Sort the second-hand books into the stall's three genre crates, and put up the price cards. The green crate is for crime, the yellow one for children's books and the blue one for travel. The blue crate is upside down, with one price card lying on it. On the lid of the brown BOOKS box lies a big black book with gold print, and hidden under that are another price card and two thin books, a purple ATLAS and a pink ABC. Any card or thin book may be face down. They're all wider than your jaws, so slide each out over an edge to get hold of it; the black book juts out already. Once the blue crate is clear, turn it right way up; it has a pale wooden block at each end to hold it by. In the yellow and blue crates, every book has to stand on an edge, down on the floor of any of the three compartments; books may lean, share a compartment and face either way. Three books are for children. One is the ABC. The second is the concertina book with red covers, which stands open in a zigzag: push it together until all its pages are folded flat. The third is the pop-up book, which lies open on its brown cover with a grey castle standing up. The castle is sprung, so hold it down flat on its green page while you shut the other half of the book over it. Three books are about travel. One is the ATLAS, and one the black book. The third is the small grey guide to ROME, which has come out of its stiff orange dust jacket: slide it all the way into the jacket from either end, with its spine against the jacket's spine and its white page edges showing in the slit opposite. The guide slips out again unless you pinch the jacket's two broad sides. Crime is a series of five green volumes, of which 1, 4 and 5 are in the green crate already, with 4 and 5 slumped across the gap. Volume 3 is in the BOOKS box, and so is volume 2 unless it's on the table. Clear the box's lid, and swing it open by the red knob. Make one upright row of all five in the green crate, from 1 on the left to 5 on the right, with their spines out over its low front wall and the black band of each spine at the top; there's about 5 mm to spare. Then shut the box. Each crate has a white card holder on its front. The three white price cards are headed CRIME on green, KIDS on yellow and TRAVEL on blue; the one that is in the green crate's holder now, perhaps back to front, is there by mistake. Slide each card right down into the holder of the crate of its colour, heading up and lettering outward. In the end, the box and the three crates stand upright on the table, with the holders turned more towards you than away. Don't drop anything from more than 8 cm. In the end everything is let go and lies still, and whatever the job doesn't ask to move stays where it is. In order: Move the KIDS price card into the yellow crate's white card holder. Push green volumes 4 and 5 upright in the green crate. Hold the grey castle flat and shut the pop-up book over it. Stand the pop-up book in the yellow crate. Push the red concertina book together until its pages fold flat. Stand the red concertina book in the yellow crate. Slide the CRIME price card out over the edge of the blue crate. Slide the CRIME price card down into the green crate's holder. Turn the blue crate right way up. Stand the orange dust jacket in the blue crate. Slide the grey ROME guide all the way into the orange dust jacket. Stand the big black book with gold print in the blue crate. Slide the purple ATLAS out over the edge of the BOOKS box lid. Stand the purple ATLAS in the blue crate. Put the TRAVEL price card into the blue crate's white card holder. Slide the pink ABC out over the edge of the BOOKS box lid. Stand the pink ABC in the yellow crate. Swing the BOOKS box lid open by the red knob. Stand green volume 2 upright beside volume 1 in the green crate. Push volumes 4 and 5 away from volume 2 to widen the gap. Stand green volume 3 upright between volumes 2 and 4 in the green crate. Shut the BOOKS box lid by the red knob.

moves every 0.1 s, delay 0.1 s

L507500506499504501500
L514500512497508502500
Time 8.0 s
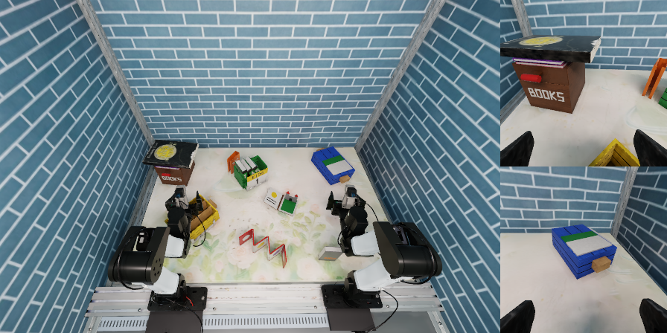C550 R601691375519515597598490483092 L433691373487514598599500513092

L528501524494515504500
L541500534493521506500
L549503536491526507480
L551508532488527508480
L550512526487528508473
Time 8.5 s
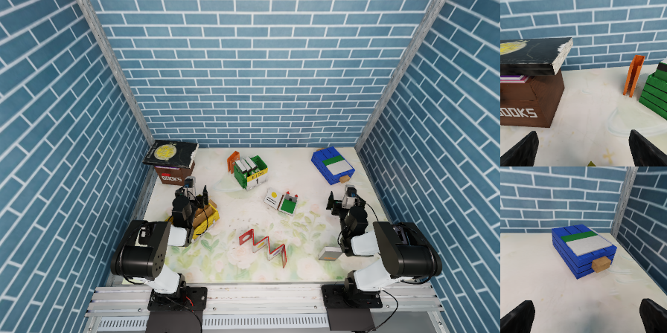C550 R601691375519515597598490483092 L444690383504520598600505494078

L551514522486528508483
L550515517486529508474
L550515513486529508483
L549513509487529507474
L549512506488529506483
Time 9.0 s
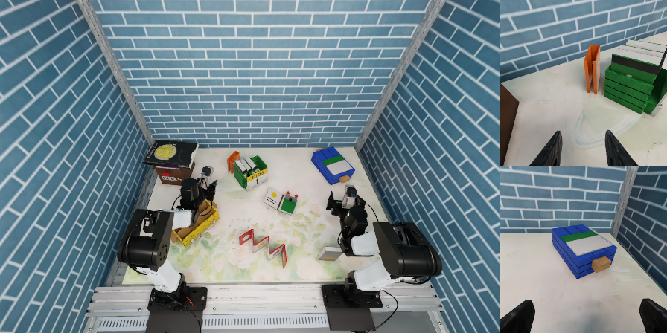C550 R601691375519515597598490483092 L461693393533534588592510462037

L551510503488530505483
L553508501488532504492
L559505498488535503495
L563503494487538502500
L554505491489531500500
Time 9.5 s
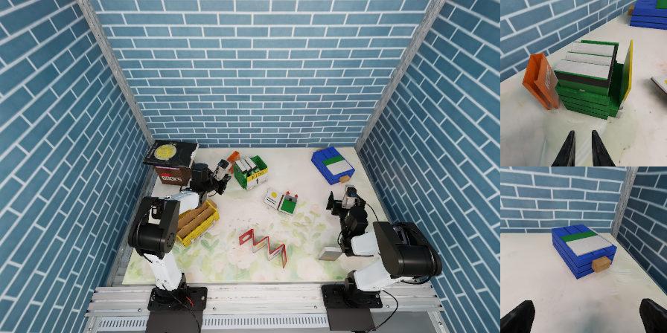C550 R601691375519515597598490483092 L480694398559546566572507431016

L543507489491524500500
L524509488493515500500
L513506492495509500500
L506501495497505499500
L505498498499504499500
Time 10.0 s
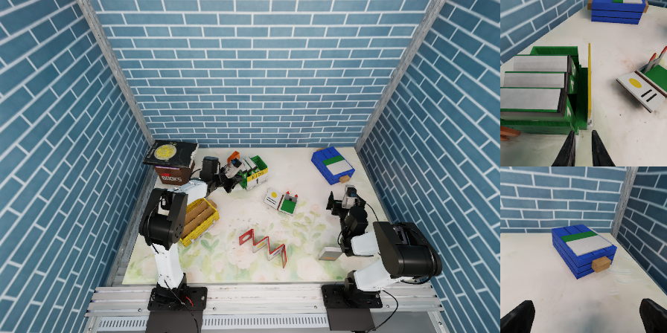C550 R601691375519515597598490483092 L492696396571551548555501417016

L505497500500503499500
L505496500500503499500
L504497501
L503499500
L502501499
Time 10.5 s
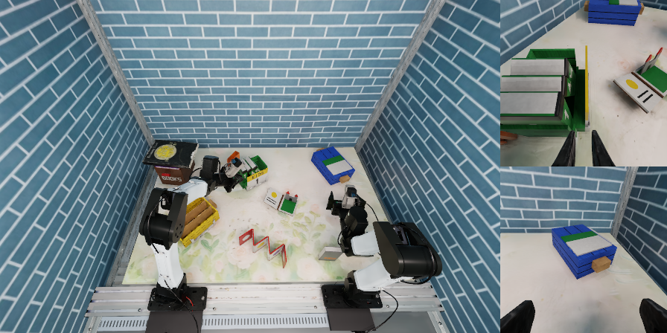C550 R601691375519515597598490483092 L493695396573551546553500415016

hold
hold
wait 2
L506504504
L513508507
L519511512
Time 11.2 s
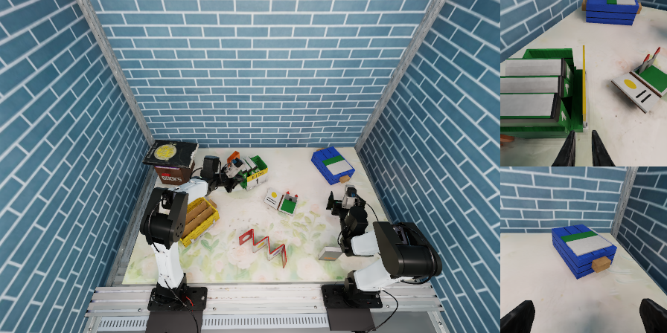C550 R601691375519515597598490483092 L494696396574551544552499414016

L521511515
L517508517502497499500
L514505518502497499500
L510503513502497499500
L504500510502497500500
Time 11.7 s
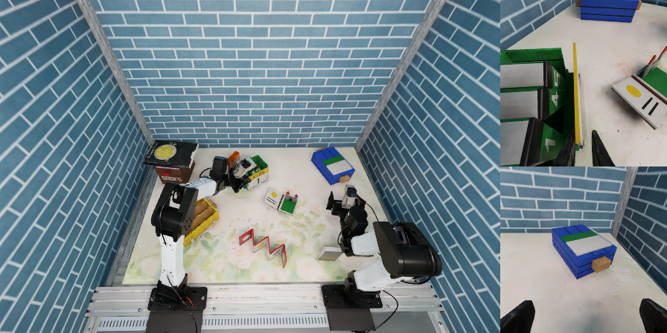C550 R601691375519515597598490483092 L502702399575552541549498413016

L498496508502496500484
L497495508502496500484
L497495508502496499495
L500496504
L500496503
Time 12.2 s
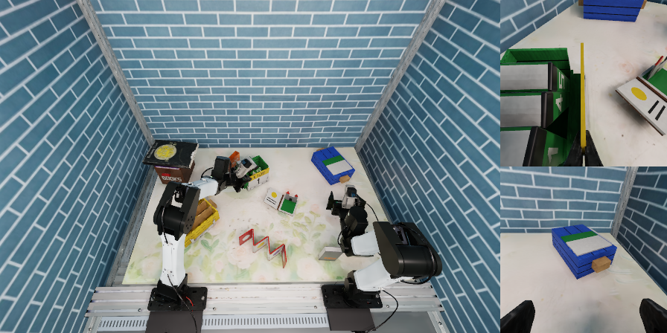C550 R601691375519515597598490483092 L502702401574552543551499414003

L500496503
L500496503
L500496503
L500489503
L500482502
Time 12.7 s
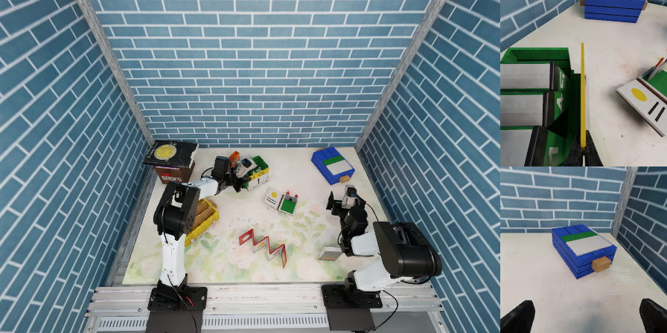C550 R601691375519515597598490483092 L502702401574552543552498415004

L500471502
L500461502
L500455502
L499451501504500500497
L499458500504500500497
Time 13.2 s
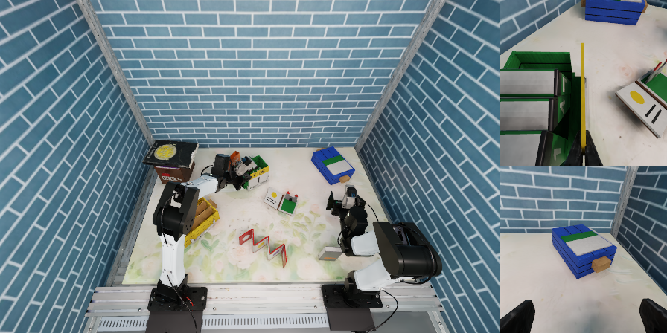C550 R601691375519515597598490483092 L502699401573553543552496415004

L499467500504500500497
L499475500504500500497
L498480499503500500497
L498482498
L498482498
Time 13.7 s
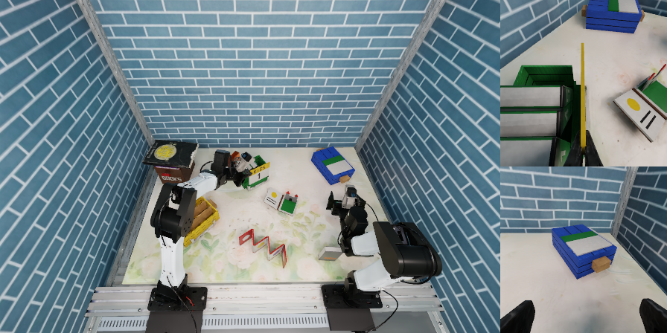C550 R601691375519515597598490483092 L503694402573552544552497415004

L498484498
L498489499
L499498499
L499504499
L499506498
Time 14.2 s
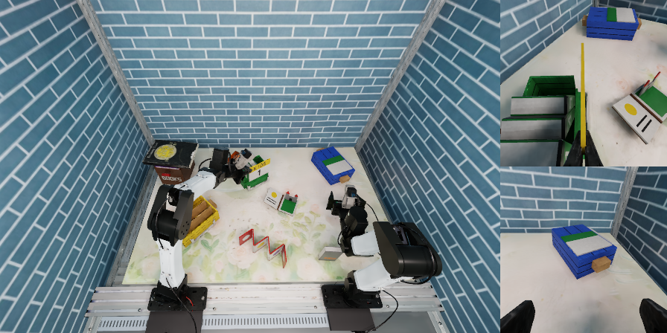C550 R601691375519515597598490483092 L503688402574550545552500415004

L499505499
L499504500
L500504500
L500503500
L500503500
L500503500
L500503500
L494500495499501500497
L489497490498501500497
L485494482496501501497
L481491477495502500497
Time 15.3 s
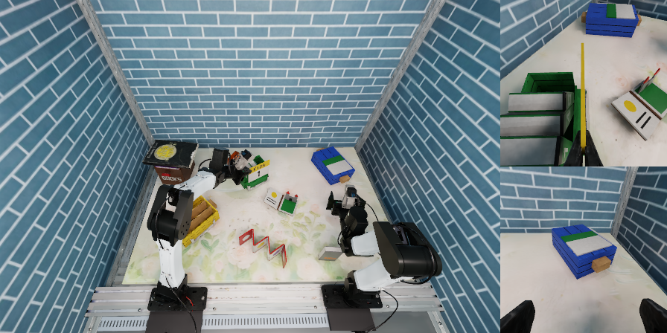C550 R601691375519515597598490483092 L502689401573552544552499415004

L479486473496502500497
L479487471495502499497
L476489465494502500497
L473491462493502500497
L468491455493502501497
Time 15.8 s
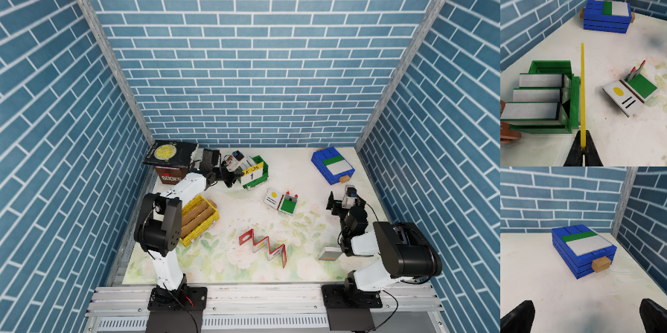C550 R601691375519515597598490483092 L493683392572554543553497415004

L465490450492502501497
L460490441492500501497
L456491434492500502497
L456495429492498502497
L459498428492498502497
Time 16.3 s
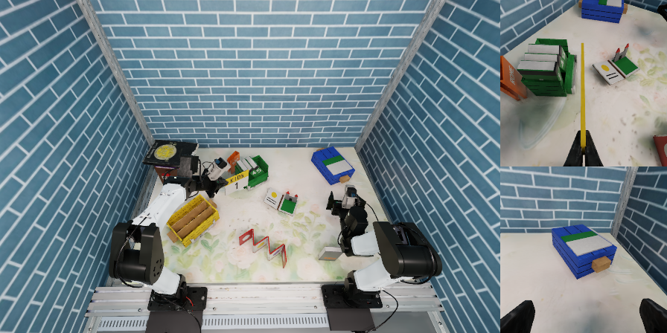C550 R601691375519515597598490483092 L478677377569558543556496417004

L465505432492497502497
L469510436491497502497
L474516443491496503497
L476518447492495503497
L479521454493495504497
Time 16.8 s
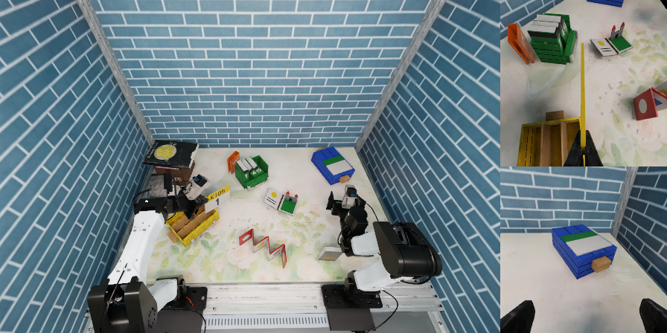C550 R601691375519515597598490483092 L460674352560563549564498423004

L480522460493494506497
L481525466493494507497
L480527470493494507497
L482527477493495506497
L486526482493496505497
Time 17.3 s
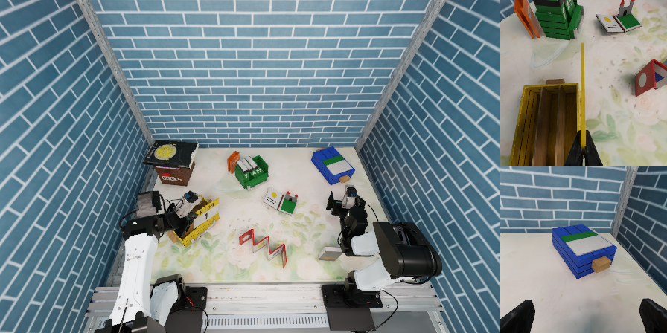C550 R601691375519515597598490483092 L452678341551568553571503429004

L493520488494499503497
L497514491495500501497
L500509493496500499497
L501508494496500498497
L501508494496500498497
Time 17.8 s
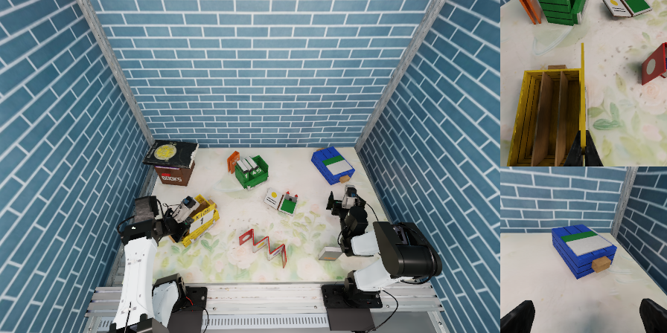C550 R601691375519515597598490483092 L448683338545572553572505431004

L501508494496500498497
L502507494496500498497
L502505496497500498497
L502502498
hold
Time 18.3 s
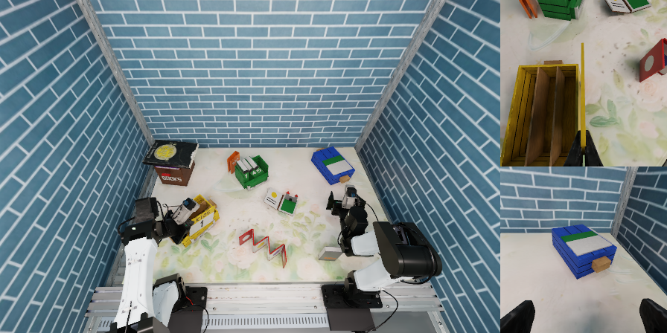C550 R601691375519515597598490483092 L448685336546573551573503431004

hold
hold
L498504499
L495508498501500500497
L494512498
L495511500503502500497
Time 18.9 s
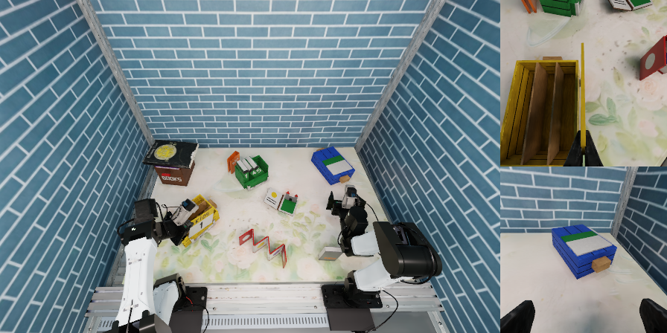C550 R601691375519515597598490483092 L447687335545574550574501432004

L497507502504503501497
L498504504504503501497
L500504505504503501497
L499505505504502501497
L499503505503501501497
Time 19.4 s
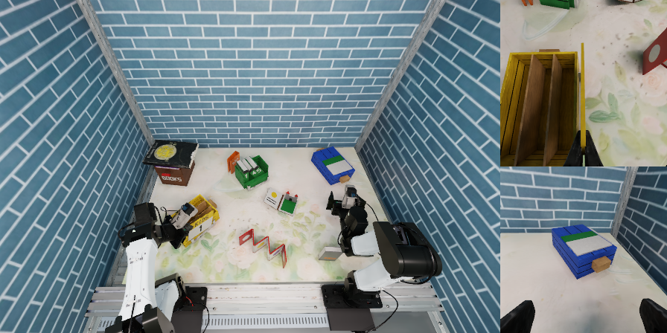C550 R601691375519515597598490483092 L446691334546574550573501431004

L499500504503501501497
L498497506503501501497
L498497506503501500497
L497497507503501500497
L497496507503501501497
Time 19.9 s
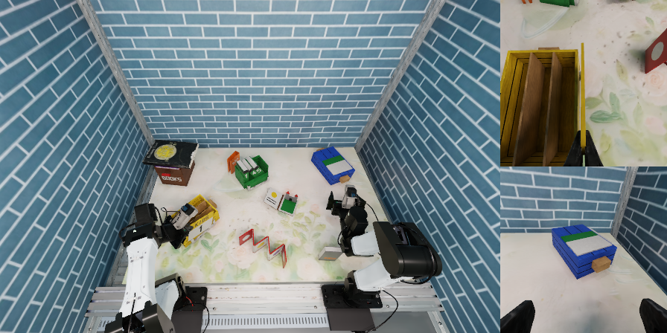C550 R601691375519515597598490483092 L446693335546574549573500431004

L498496506504501501497
L499495506504501501497
L499495505504501501497
L500495504503501501497
L500495504503501501497
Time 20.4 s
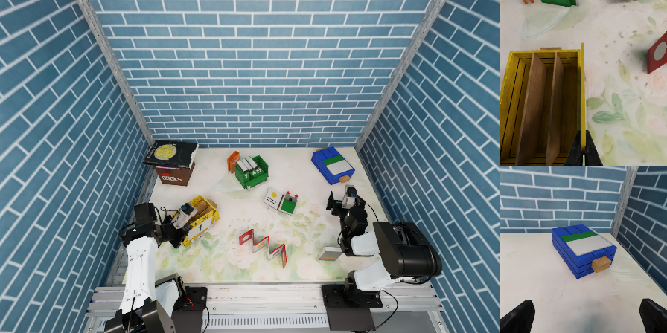C550 R601691375519515597598490483092 L445693336546573550573501431004

L500495504
L500496503
L500496502
L500496502
L500497502
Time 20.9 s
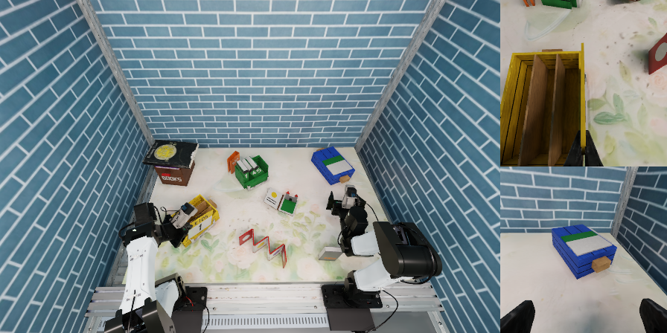C550 R601691375519515597598490483092 L445693336546573551572502431004

L500497502
L499497502
L499497502
L499497502
L499498501
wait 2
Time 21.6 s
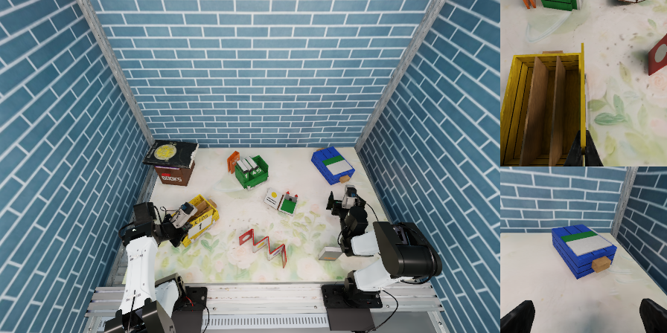C550 R601691375519515597598490483092 L445692337546572551572503431004

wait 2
L502500502
L504500504
L505500505
L504502506
L502503505
L502504505498498500497
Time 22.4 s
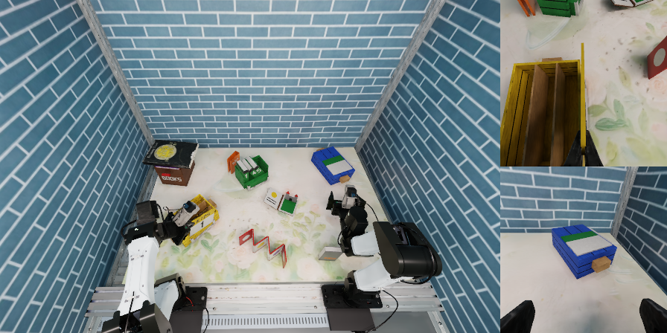C550 R601691375519515597598490483092 L447691338547571552571505429004

L500504504497498500497
L500505503497498500497
L499505501497498500497
L499505500
L499505500
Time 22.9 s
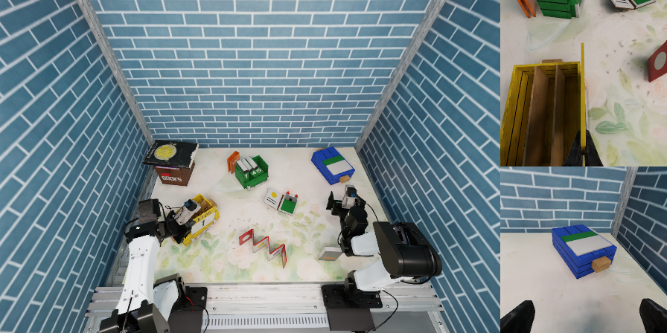C550 R601691375519515597598490483092 L448690339547571552571504430004

L498505500
L499505500
L499504500
L499503499
L499503499
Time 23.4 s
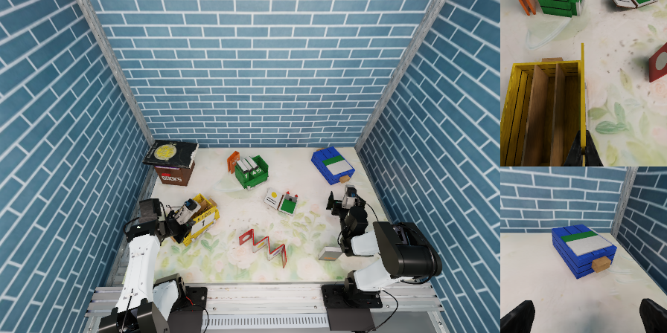C550 R601691375519515597598490483092 L448691340547572551572503430004

L499503499
L499503499
L499502499
L499502499
L500502499
L500502499
L500502499
L500502499
L500502499
L500502499
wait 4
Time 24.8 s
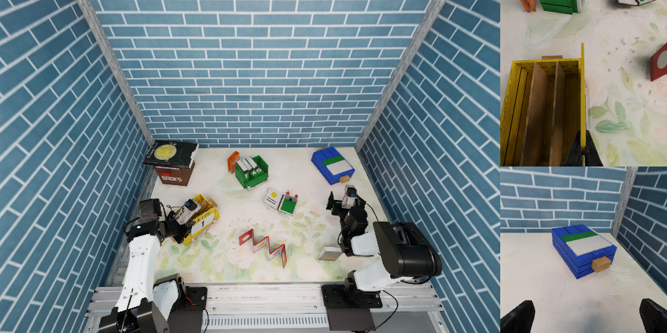C550 R601691375519515597598490483092 L448692339546573551572503431004

L500501499501501499497
L499501498502501498497
L498502498503501497497
L498501498504501495497
L500500499505502495497
L500498499506502495497
L501498500507503495497
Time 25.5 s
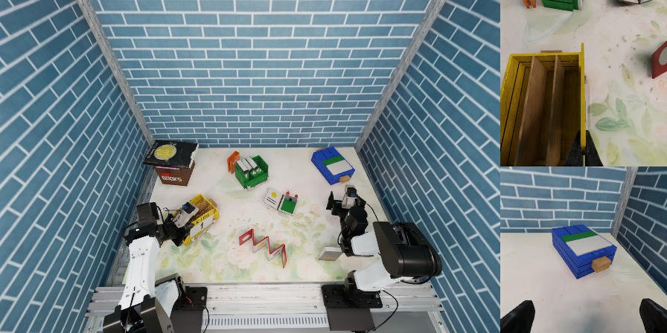C550 R601691375519515597598490483092 L446694338547571552573502431004

L501497500507503495497
L501497500507503495497
L501497500507502495497
L501499499507502495497
L501501498506502495497
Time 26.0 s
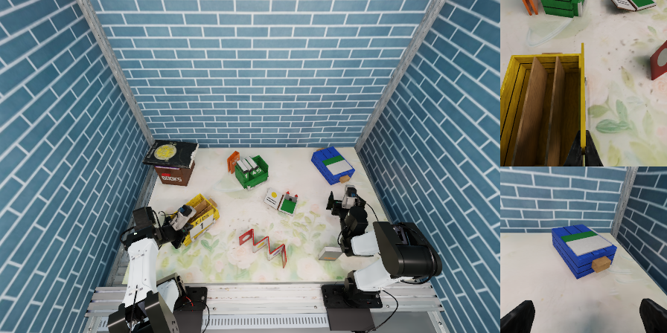C550 R601691375519515597598490483092 L445695338551566555573501431004

L500502498506502496497
L500502498505502496497
L500502497505502496497
L500502497504501496497
L500502497504501496497
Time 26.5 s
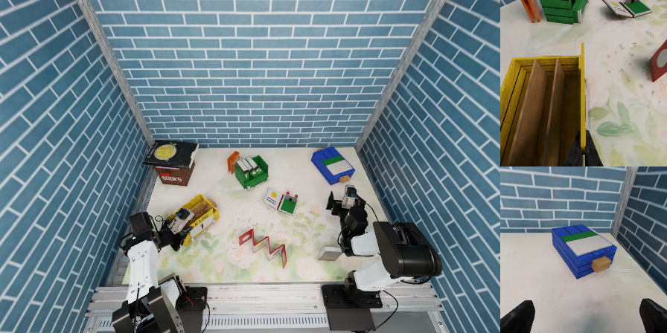C550 R601691375519515597598490483092 L445697337554560558572502431004

L500502497504501496497
L500502497504501495497
L500501497504501495497
L501500498503501496497
L502498499502501498497
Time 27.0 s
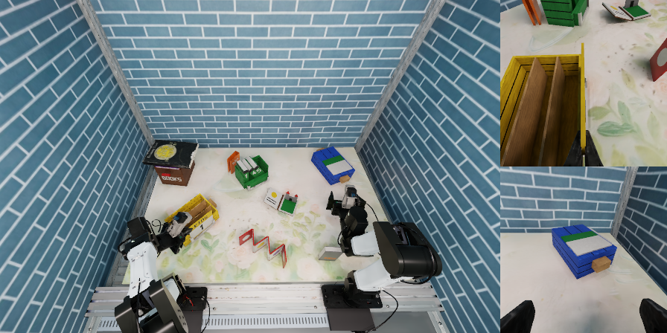C550 R601691375519515597598490483092 L444699336556556561572502431004

L502497499
L502496499
L502496499
L502496499
L502497499
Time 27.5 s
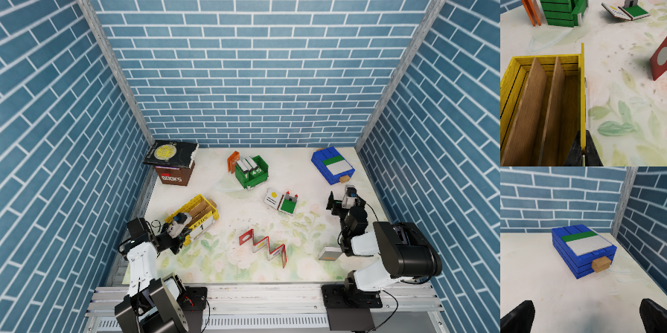C550 R601691375519515597598490483092 L444699336556556561572503431004

L502497499
L502497499
L502498500
L501498500
L501499500
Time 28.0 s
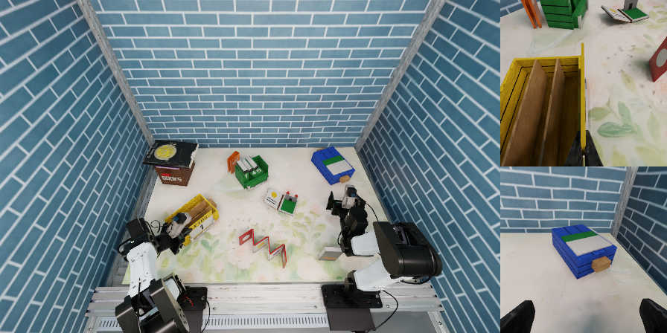C550 R601691375519515597598490483092 L444699336557555561572503431004

hold
L499502500501500498497
L498504500502501497497
L497507500502501496497
L497510499502501497497
L499512499
L499513499
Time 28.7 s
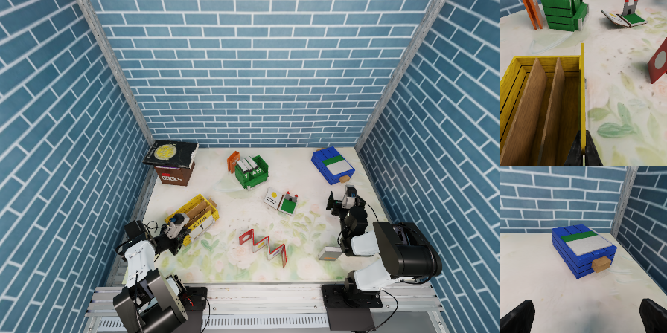C550 R601691375519515597598490483092 L443700336559551562572500431004

L500510500
L499507500
L499505500501501501514
L499504500501500501511
L500504499500500500508
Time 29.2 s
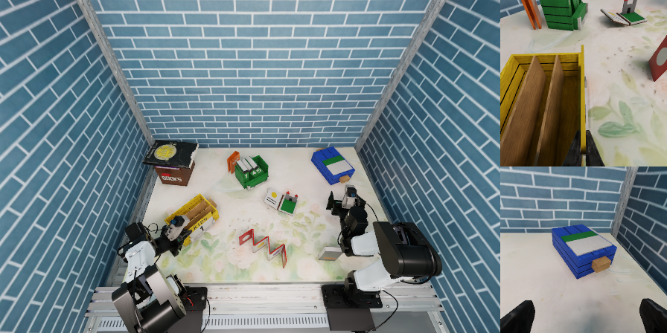C550 R601691375519515597598490483092 L443702336560550562572501430005

L500505499
L500505498
L499504499
L497501497
L495498494
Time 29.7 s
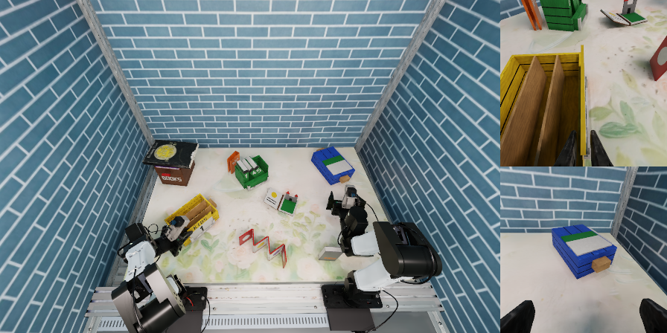C550 R601691375519515597598490483092 L443703336560550563572502430014

L492494490
L490490489
L493489492
L496489491500503501500
L499490490500503500500
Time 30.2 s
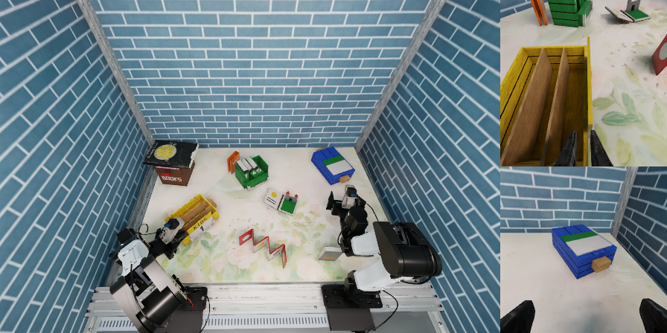C550 R601691375519515597598490483092 L439702333558551564573502432014

L497490491
L497490492
L499492494
L499491494
L499492493
